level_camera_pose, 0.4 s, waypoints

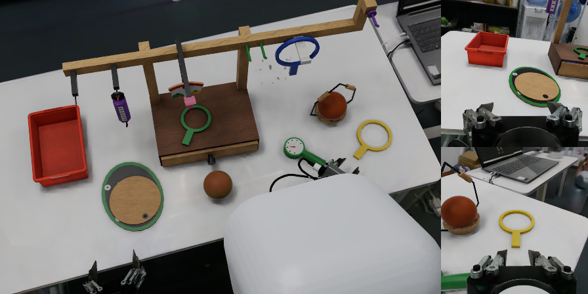R 330 1271 569, 52 57 64, 78 0 -63, 36. L -241 1236 323, -15 47 87, 96 -14 24, 90. Camera 1314, 0 90 44, 100 0 0
R582818392552557564578500437036 L440809331485547587596486524090

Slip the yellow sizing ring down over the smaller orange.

R583817394554557562575499434036
